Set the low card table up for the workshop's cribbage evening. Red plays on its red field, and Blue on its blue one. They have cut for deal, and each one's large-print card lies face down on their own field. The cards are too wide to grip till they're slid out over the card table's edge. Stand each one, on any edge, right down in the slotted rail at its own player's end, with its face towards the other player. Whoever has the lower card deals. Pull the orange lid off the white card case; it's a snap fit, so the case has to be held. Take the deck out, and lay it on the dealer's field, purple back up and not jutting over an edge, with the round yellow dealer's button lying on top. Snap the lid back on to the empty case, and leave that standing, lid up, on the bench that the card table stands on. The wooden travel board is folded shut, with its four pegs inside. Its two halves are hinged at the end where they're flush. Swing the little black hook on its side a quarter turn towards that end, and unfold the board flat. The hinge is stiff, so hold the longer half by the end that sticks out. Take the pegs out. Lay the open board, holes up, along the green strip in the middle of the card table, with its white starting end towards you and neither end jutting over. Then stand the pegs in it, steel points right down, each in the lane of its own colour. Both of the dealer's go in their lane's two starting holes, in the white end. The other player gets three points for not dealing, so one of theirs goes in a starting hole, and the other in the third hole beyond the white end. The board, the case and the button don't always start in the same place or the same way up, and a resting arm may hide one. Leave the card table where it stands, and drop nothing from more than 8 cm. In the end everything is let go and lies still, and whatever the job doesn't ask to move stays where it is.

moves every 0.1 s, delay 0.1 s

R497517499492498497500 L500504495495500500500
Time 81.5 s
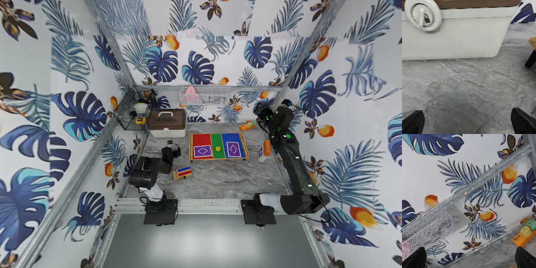C552 R594609387509512599582556486092 L447707381498540591600501502092

R493534498484496495500 L499508491490500501500
R486559497471493490490 L499496488488500501500
R480576496463490486490 L499479488489500501500
R472584497458486484486 L501457494492499500500
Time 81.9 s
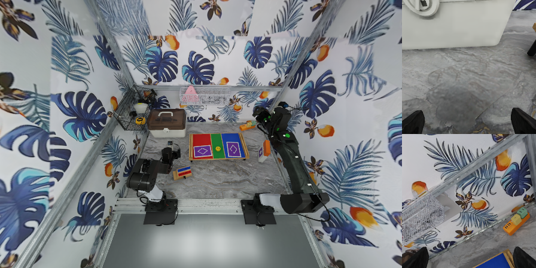C552 R593619387508528596584549479085 L447708378497548587600502502092

R469584495457484483491 L502446498492499498500
R470580497461483484488 L511455504487498495495
R472577498464483485492 L521468507482498492495
R474579498467483486489 L537491510474498491490
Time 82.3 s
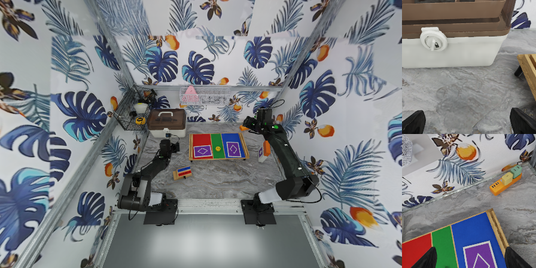C552 R583645389501565576593527476069 L449688381498550587600499502089

R475578498469483487493 L545507510469497491493
R477578498470483488490 L550518505466496493489
R478575498470484489493 L550520498465494496492
R480561503477487491493 L548517489466493499489
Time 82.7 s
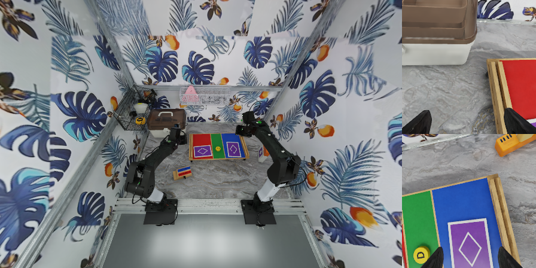C552 R575676390500589545599507486054 L470685389507572569599490501074

R481549505482489493500 L547514484467492502493
R488526502490493496500 L544515476469491506489
R494508501496496498500 L541515470469491508492
R499497498499497499500 L537514466473491510489
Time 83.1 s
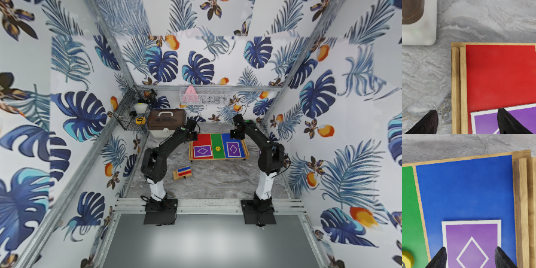C552 R570689392502595532600501493051 L488687389506586550599490505062

R499495499 L535512467476492511493
R499495499 L529508476485495509494
R499495499 L525504487492497507500
R499495499 L508503492495497506500
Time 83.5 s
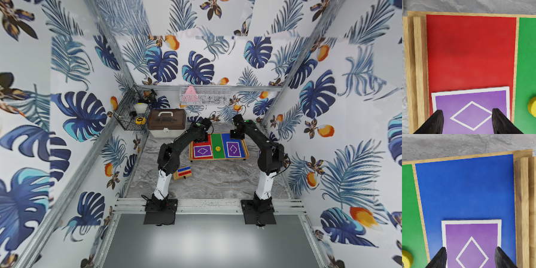C552 R570689392502595531600500494050 L507689382502594534600496507051

R499497499 L498501496497497505500
R499499499 L490502496498496505500
L489502497498497505500
L490501498499497505500
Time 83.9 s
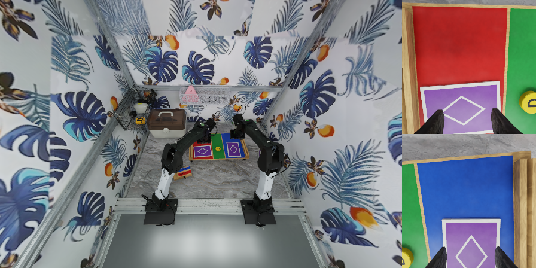C552 R570688391502595531600500495050 L509689381501595533600497507051

L490501498499498505500
L492501499499498504500
L495501500
L498501501
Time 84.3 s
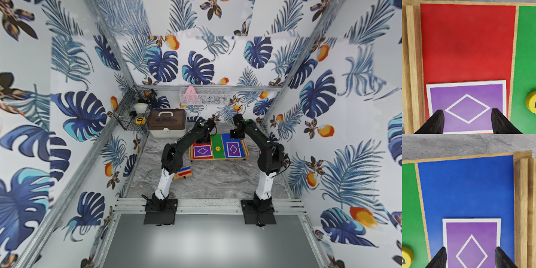C552 R570688391502595531600500495050 L507689381497595532600500508051

hold
hold
hold
hold
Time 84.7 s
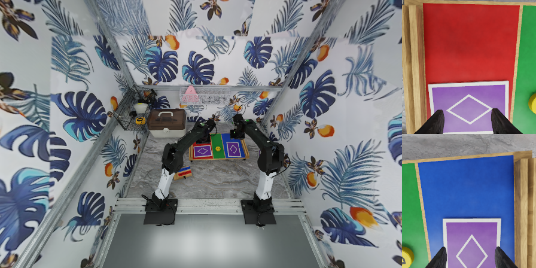C552 R570688391502595531600500495050 L507689381496595531600501509051

hold
R500505502498500500500 L501504503498500499500
R500510504497500501500 L501509504497501498500
R500524512494500501500 L500523512494500497500
R502538517491500500500 L501534516491500497500
R503546520491500500500 L503539521492500496500
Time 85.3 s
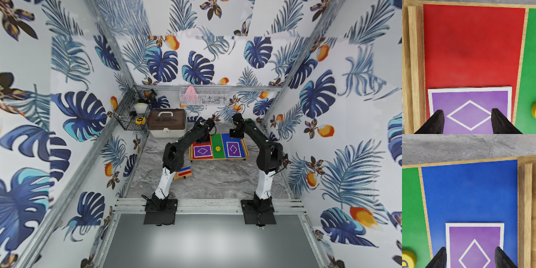C552 R568691395500596529600501496050 L506694385495596528599501512051

R506545519492500499500 L504539520493501497500
R508535513495501499500 L505530511496502497500
R506525510 L507520507499502496500
R505518504 L507512501500503497500
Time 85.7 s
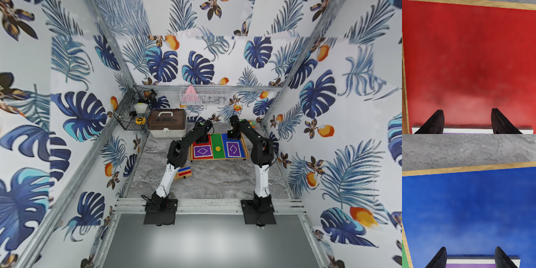C552 R569703400501597522600500496050 L505705390494597523599502514051

R504516501 L505511498499503498500
R504515497 L505508495499503498500
R504513494498499500500 L506507493499504497500
R503509487500497500500 L508507485500505497500
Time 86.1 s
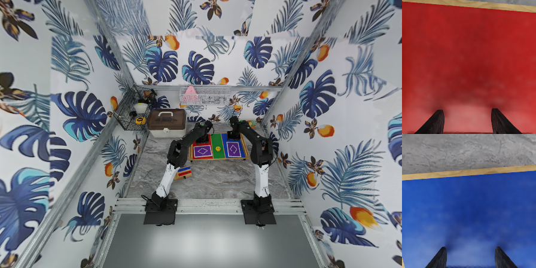C552 R569705400501597523600500496050 L505707391495597524599501514051

R502507479500496500500 L511507477500507497500
R502508468499495499500 L511508465498508498500
R503509461496495499500 L511508455496509500500
R502509463494496499500 L509509450493509501500
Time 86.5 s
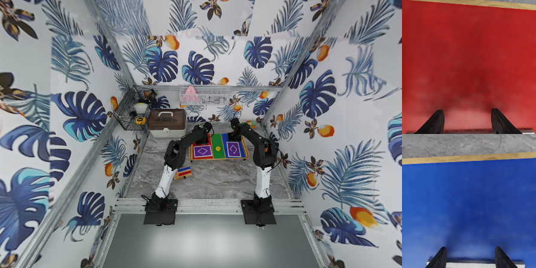C552 R570705395500596527600500500050 L505706387497595530599499511051

R502510467493497499500 L506509452491508501500
R502509477494498499500 L504509463491506500500
R503509480494499499500 L502509472491504499500
R503509482494499499500 L502508476492504500500
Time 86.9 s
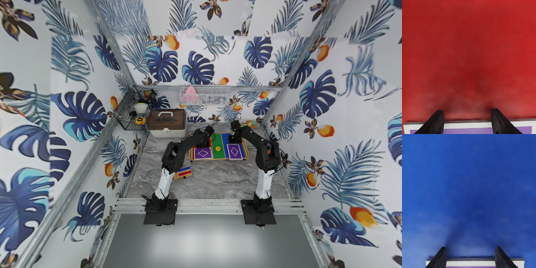C552 R569705391500597526600500502050 L506707381497596529600501507051

R503509483494500499500 L502508476492503500500
R503509483494500499500 L502508476492503500500
R503509483493500499500 L502508476492503500500
R503509484493500499500 L502508478492503500500
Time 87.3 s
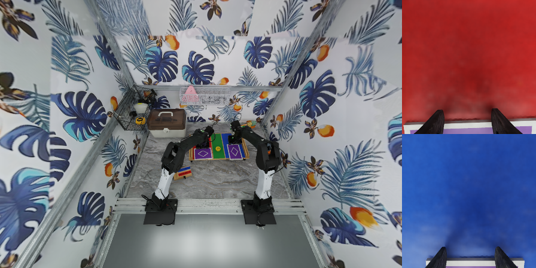C552 R569705391500596527600500502050 L507707380498596529600500507051

R502508486494500499500 L501508483493502500500
R502508487494500499500 L500508485493502500500
R502508489495500499500 L500508486493502500500
R502508491495500499500 L500508486493502500500
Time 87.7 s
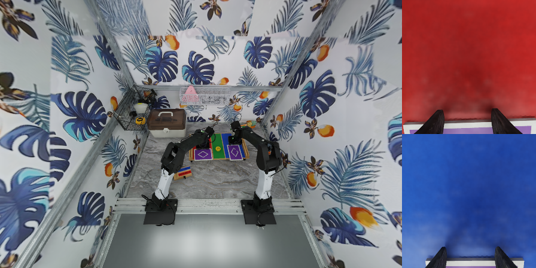C552 R569705390500597526600500502050 L507706379498596528600500506051

R502508491495500499500 L500508486493502500500
R502508491495500499500 L500508485493502500500
R502508491495500499500 L500508486493502500500
R502507490494500499500 L499507485492502501500
R503507490493500499500 L497507485491502501500
R503502492492500498500 L495501487490502502500
R503496494491500498500 L494496490490502503500
R503486502494500498500 L495486498493502502500
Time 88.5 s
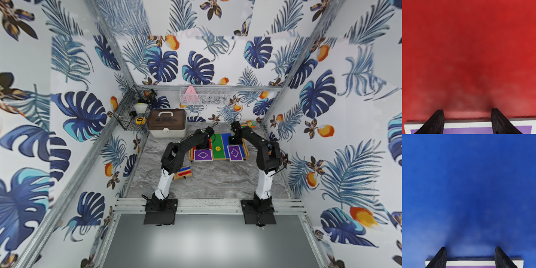C552 R570705387500598521600499503050 L507706376498597523600501505051

R501476512 L499476508
R501471519506498499500 L505472516505506499500
R501470523511497498500 L508472522510509498500
R505472511514491494500 L514472520518522500500
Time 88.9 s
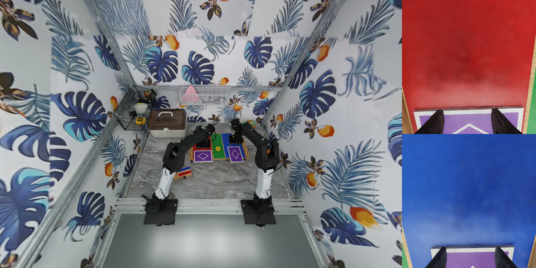C552 R570701386502599514600498503050 L508701376498598520600502501051

R508467502517485490500 L521465520526534501500
R512455480520477484500 L525452510536547504500
R514444467523472481500 L530437502544556505500
R515440457524469479500 L529429494548558507500
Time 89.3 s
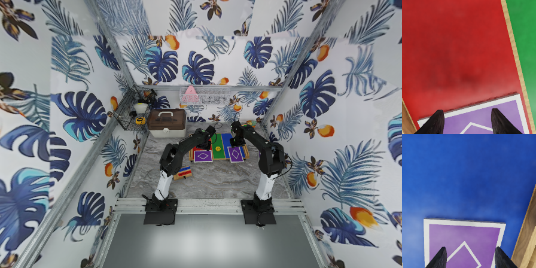C552 R572697375509598517597488520050 L510699373503595531595507469051

R517441453524468478500 L526428493551556508500
R517443455524468477500 L518435489552551511495
R516444457524469477500 L512441485552547513495
R508451472528472478495 L506444481553543515495
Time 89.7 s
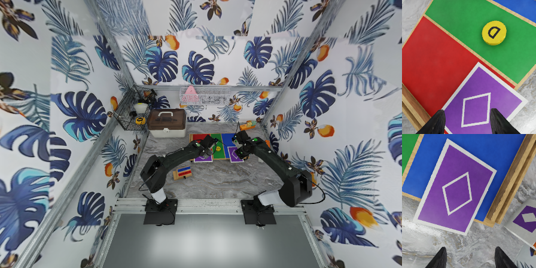C552 R576682352517591537580465548050 L513688361522580555560533427048

R502461484531474479495 L502443479555539514500
R493485503532477480500 L498447477555533511500
R484501519534479481500 L496451476553528507500
R479513527533482483500 L498466484545519500500
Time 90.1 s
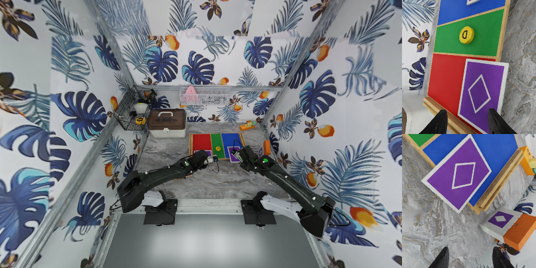C552 R577680339519578560550440562046 L509685348539560570517570430044

R476514530532483485500 L501479491537512494500
R477508529531485490500 L505498501526505489500
R477503528530486493500 L508509506518501486500
R478499525527488495500 L509514510512499488500
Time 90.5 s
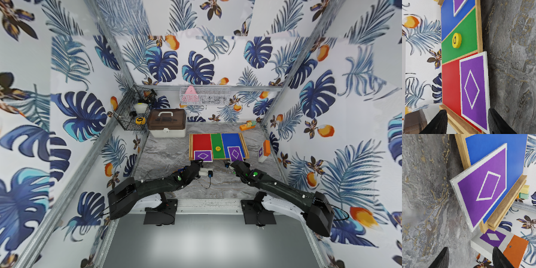C552 R574700339518563576515422561046 L505696340549546574500585447044

R479498522524490496500 L509516510509498490500
R485500516518493497500 L507507509508498492500
R491503511512496497500 L504503507506498494500
R492492512511499502500 L506488508507498493500
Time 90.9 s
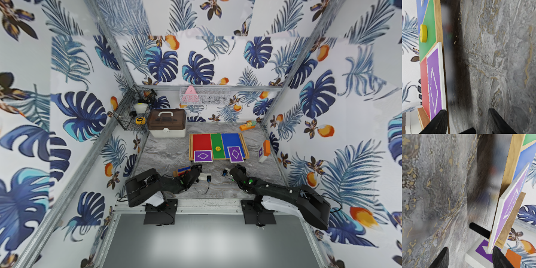C552 R573711339516556581495418558046 L503712339546550573495584445044

R490483515511501505500 L508479509508498492500
R488476517512502508500 L509476510508498491500
R489476516512502508500 L508477510507498492500
R490478515511502508500 L508478509507498492500
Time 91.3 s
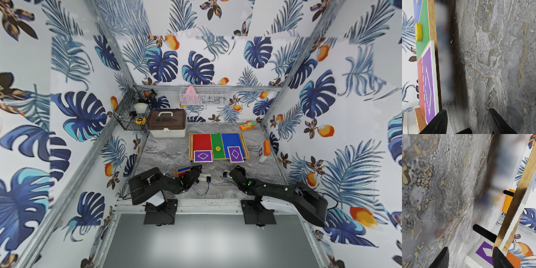C552 R573712339516556582493418557046 L503712339546550573496584446044

R491479514510503507500 L507479509507498492500
R492481512509503507500 L507480509506499493500
R493484510507502506500 L506483507505499494500
R493487509506501505500 L505488505504500496500
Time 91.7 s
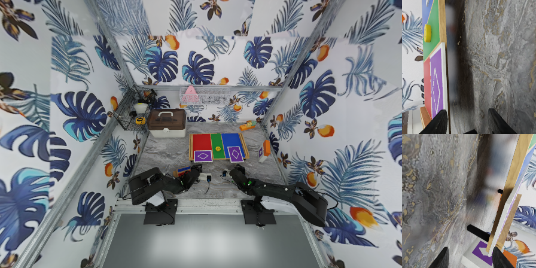C552 R572709340516552584495415553046 L504709340547546575499586449044

R494490507504501504500 L504490503503500497500
R496494504502500503500 L503494503
R498498501 L502497502
L501498501
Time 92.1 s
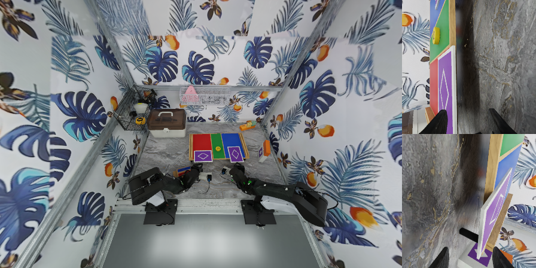C552 R570706343514548587499413549046 L505707341549542577502587451044

R500502499
R500502499
R500502499
R500502499
R500502499
hold
